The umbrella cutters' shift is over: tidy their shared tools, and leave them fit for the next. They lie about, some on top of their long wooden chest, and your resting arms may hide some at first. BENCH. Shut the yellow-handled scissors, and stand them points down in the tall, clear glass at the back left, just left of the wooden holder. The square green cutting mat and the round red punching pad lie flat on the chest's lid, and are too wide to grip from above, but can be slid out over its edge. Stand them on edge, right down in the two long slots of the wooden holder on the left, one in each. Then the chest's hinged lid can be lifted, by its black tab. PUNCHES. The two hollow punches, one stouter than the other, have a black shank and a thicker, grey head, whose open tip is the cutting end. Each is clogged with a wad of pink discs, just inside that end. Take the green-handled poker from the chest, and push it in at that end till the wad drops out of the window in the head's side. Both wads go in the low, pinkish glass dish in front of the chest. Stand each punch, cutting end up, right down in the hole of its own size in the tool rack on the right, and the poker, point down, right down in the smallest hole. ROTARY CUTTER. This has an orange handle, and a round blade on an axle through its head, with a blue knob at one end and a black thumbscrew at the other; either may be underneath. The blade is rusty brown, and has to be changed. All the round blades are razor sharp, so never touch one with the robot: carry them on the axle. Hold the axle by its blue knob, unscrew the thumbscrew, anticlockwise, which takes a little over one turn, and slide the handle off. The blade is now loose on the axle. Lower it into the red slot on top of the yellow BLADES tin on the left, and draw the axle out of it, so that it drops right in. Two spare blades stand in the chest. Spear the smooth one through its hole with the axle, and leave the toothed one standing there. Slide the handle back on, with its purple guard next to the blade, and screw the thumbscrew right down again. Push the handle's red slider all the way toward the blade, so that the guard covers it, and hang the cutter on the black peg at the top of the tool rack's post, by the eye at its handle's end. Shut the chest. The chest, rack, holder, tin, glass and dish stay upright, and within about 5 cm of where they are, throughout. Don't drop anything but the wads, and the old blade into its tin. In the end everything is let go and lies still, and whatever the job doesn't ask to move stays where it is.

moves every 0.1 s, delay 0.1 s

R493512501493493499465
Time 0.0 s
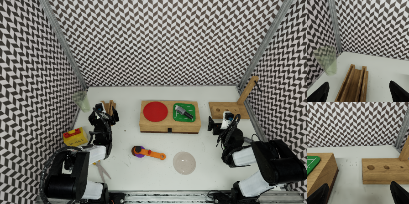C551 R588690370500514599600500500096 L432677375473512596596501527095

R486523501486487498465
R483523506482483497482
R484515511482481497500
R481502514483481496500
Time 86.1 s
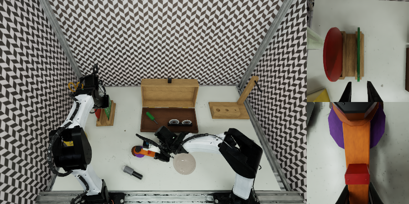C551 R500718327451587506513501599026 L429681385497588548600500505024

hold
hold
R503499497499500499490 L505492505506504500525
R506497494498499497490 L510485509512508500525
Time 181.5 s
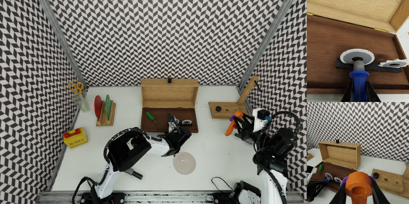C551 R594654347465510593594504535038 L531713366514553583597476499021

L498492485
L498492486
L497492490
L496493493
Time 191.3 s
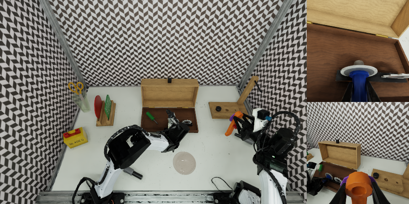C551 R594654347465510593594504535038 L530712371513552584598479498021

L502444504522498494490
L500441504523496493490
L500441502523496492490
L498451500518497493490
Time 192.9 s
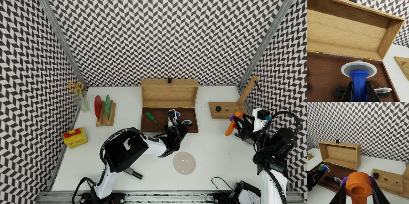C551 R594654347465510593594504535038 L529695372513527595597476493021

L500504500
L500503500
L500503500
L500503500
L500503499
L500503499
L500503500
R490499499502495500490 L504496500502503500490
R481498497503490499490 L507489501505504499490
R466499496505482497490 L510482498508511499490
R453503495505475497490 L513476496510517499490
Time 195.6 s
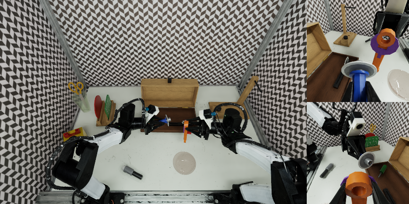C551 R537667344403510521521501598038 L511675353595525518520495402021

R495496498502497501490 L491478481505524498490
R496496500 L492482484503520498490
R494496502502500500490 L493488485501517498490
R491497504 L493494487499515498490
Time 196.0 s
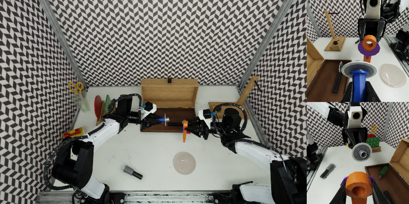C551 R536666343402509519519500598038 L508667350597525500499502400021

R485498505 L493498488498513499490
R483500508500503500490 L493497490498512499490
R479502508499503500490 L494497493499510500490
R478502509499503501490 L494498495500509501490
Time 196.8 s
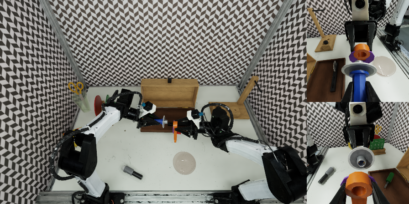C551 R524667344402510516516500599038 L506667348594532488486504401021

R493499507 L500507500499502504490
R497499506 L501504500499502502490
R499500504
R499501503 L502499501
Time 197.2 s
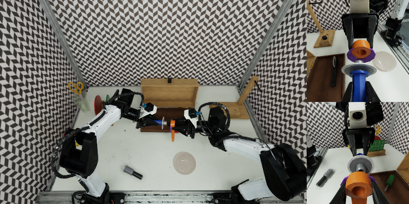C551 R522667344402509516516499599038 L505670348592538488485504401021

R499501503 L502498501
R499501503 L502497501498502498490
R500501502 L502498500498502498490
L501498499498501498490
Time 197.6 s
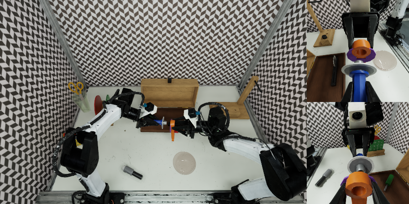C551 R522667345402510517517499599038 L505670349591539487485504401021

L501497498
L501496498
L501497499
L501498499
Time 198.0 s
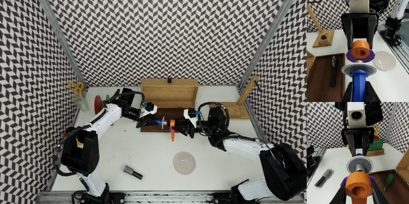C551 R522667345402510517518500598038 L506670348592538486484503401021

hold
hold
hold
hold
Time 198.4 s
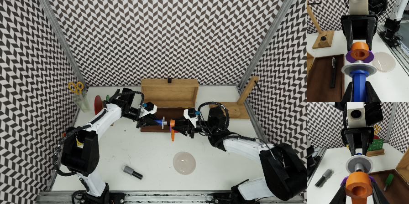C551 R522667345402510517518500598038 L506670348592537486484503401021

R498499501 L500500499
R497499502500501500490
R495499502 L499499498
R494500502 L499499498
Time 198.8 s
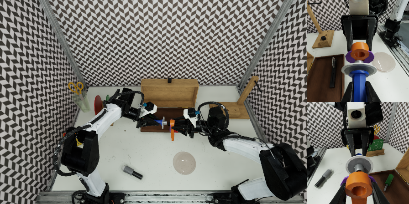C551 R521667345402510518518500598038 L506670348592537486484503401021

R493501502 L499500497
R492501502 L499500497
R493500502 L499500497
R494499502501500501490 L499499497
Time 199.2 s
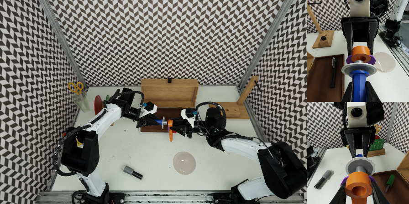C551 R519668345402510517518500598038 L506670348592537486484503401021

R497498502 L499500497
R499498502 L499499498
R499498501 L499499498
R499498501 L500497499
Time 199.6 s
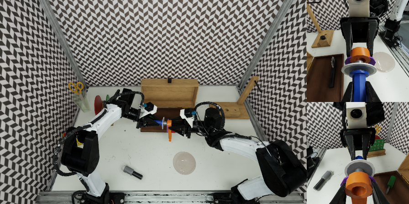C551 R518668346402510517517500598038 L506670348592537486484502401021

L500497499
hold
hold
hold
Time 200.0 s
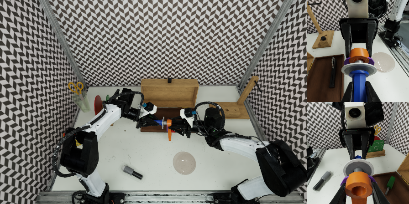C551 R518667346402509517518500598038 L506669348592537486484503401021

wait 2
R499500501
R498500501
R496500502
R495501501
R494501501
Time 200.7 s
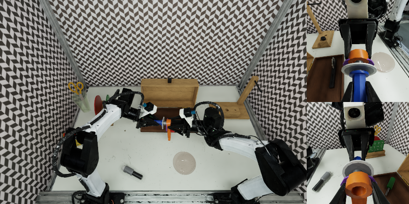C551 R516667346402509517517500598038 L506669348592537486484503401021

R494501501
R493500502
R493501502
R493501502
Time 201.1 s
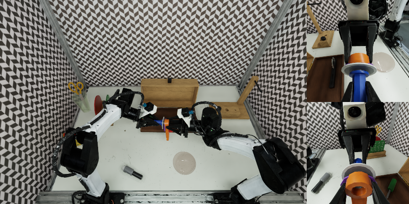C551 R514668346402509517517500599038 L506669348592537486484503401021

R495501501
R496501501
R498501500
hold
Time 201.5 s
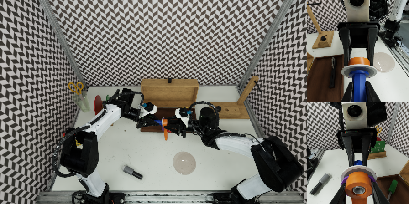C551 R513668347402509517517499598038 L506669348592537486484503401021

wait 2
R499501499500500500524
R499500499500500500524
R499500499500500500521
hold
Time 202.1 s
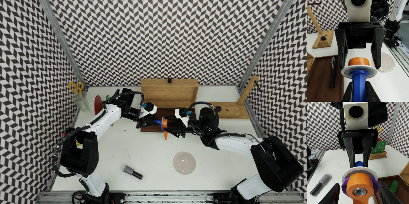C551 R512668346402509517517499599060 L506669348592537486484503401021

R501501501
R501502501
R501502500
R501502499499499499500
R504502498
R508502497499498499500
R515503495498498499500
R521504492498497498500
R530508489498497496500
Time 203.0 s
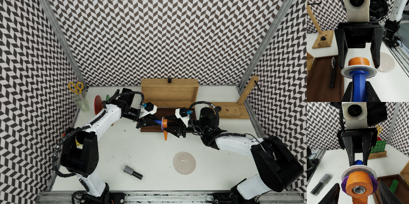C551 R514668347402510517517500599060 L506669348592537486484503401021

R535511486498497495500
R537515488498497492500
R537519491498497489500
R535520497498497486500
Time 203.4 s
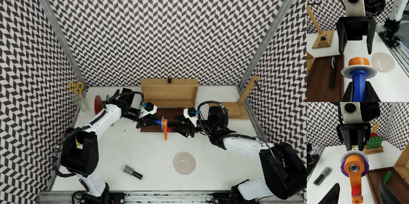C551 R524670347403514519519500598060 L506669348592537486484503401021

R533517502499497485500
R533513508501496483500
R534514509502496481500
R538520513500497478500
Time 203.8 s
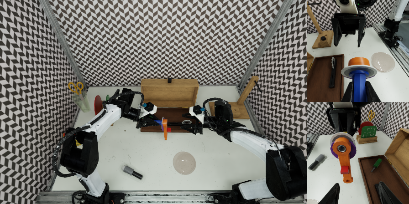C551 R535672353406528522521494598060 L506669348592537486484503401021

R542526515499498476500
R549528521498499473500
R553527524499500471500
R557527525498500469500
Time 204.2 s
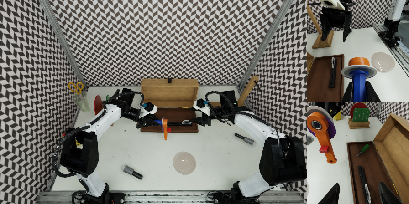C551 R547675365416548526520484597060 L506669348592537486484503401021

R559528524497500468500
R561531520493500466500
R563534516489500465500
R564536509484499464500
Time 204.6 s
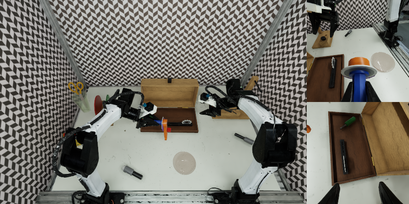C551 R567681381439573530517474595060 L506669348592537486484503401021

R565537505480499463500
R562537501477499463500
R560536499476499464500
R552533497477499468500
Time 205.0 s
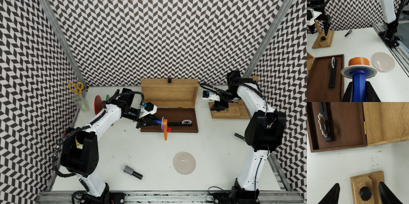C551 R585690391470593522510480597060 L506669348592537486484503401021

R546530497478500472500
R536524495482500479500
R527520494485499484500
R517514488487499490500
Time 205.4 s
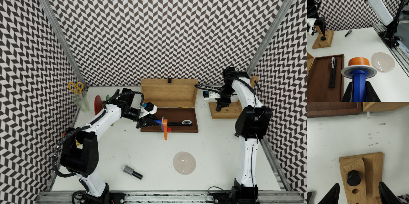C551 R596697398494599513508487599060 L506669348592537486484503401021

R511510487489498494500
R507508484490498497500
R504507483491498499500
R502507483491499500500
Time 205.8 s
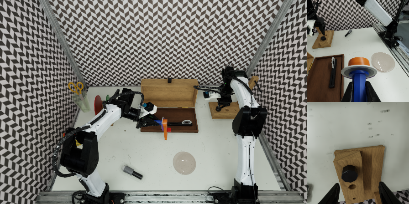C551 R599698399500599511507489599060 L506669348592537486484503401021

R501507484491499500500
R501507484492499500500
R501507485492499501500
R500507486493499501500
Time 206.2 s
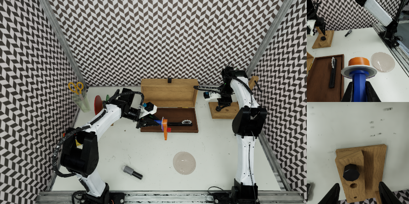C551 R599698398501600509507491599060 L506669348592537486484503401021

R499506488494499501500
R500505492496499501500
R500503496
R500502499
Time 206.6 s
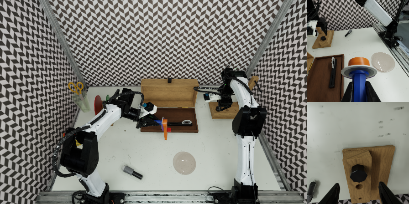C551 R599699395500600504506496600060 L506669348592537486484503401021

hold
hold
hold
hold
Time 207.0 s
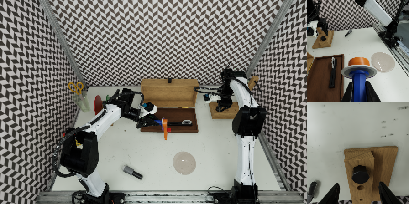C551 R599700395500600503506497600060 L506669348592537486484503401021

R499499501
R499499502
hold
R500499501
hold
R502504507503501500500
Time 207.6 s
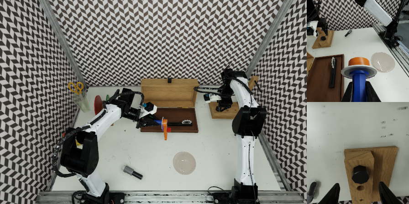C551 R599700395500600503506497600060 L506669348592537486484503401021

R505508512505501499500
R505515509503501499500
R505519504501501499500
R503516500
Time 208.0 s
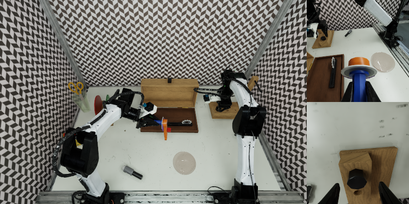C551 R599704396500600504506496600060 L506669348592537486484503401021

R502511499500500500500
R502501502
R502493503
R501493502
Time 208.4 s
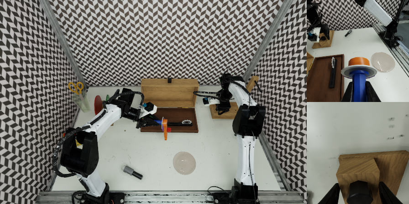C551 R600709395499600502507498600060 L506669348592537486484503401021

R501493501
R500493502
R500493501
R500493501
R500493501
R500493501
R500494501
R500494501
R500494501
R500495500
R500497500
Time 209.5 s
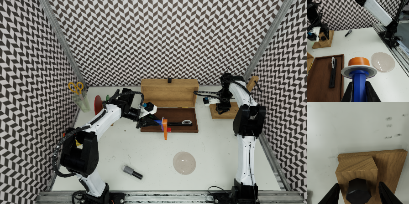C551 R600708396500600504506496600060 L506669348592537486484503401021

hold
R500502499
R500503499
R500503499
R500502500
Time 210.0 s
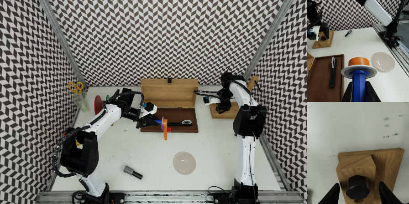C551 R600707396500600504506496600060 L506669348592537486484503401021

hold
hold
hold
R500501500500500499460
R500501500500500500460
